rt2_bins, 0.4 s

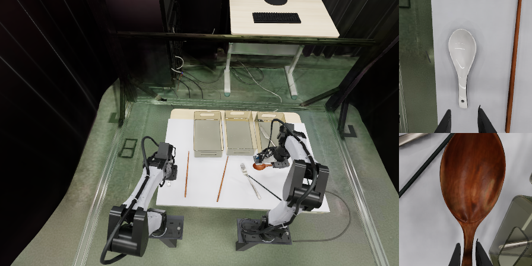R 293 -292 73, 3 0 -100, 99 14 2, 15. L 221 209 73, 28 0 -96, 0 -100 0, 27. Camera -154 48 981, 56 2 -83, 4 -100 0

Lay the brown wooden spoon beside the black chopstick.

0 113 115 133 128 129 71 255 128 128 128 128 128 128 174
